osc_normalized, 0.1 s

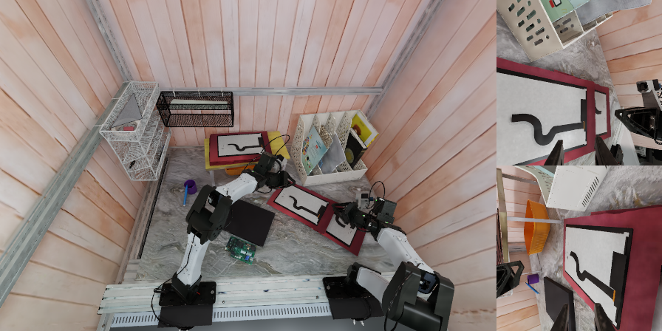R 278 -296 120, 70 49 -53, -30 -46 -83, 21. L 387 -121 150, 11 -86 -49, -36 -49 79, 26. Camera -104 103 896, 62 -4 -78, -4 -100 2

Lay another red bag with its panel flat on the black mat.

[-0.019, -0.026, -0.059, 0.012, 0.020, -0.014, 0.54, -0.002, -0.029, -0.053, 0.001, 0.002, -0.014, 0.43]
